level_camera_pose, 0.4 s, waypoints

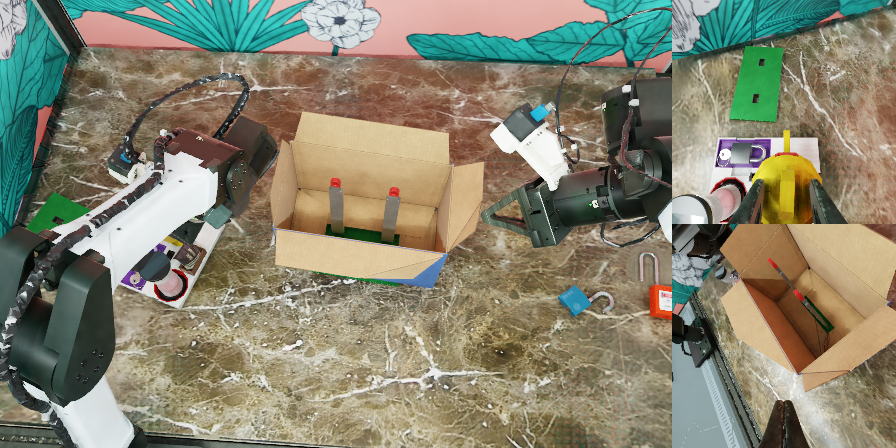R 172 622 294, -72 68 15, 61 50 61, 0. L -270 749 372, -66 70 26, 38 1 93, 34. Camera 873, -2 91 42, 100 2 0
R543655324428568515561550561000 L433687343434570526538501593034

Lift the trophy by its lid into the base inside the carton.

L432685343435570528538499593000
